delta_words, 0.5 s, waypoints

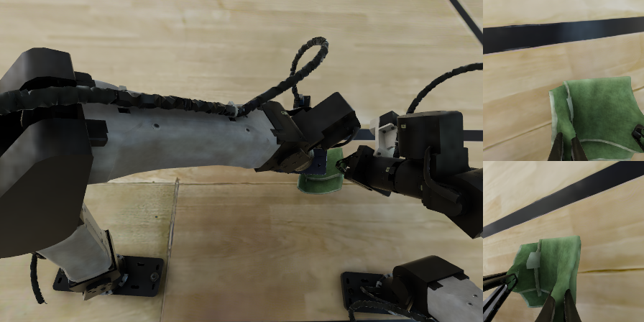R 234 456 245, -30 78 55, 88 45 -16, 9. L 153 463 262, 38 84 39, 92 -32 -22, 9. Camera 562, 4 88 48, 100 -4 0

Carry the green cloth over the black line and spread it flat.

R right 1 near 1 tipaway 0 close 9 L right 1 up 9 near 1 cw 1 tipright 1 close 9
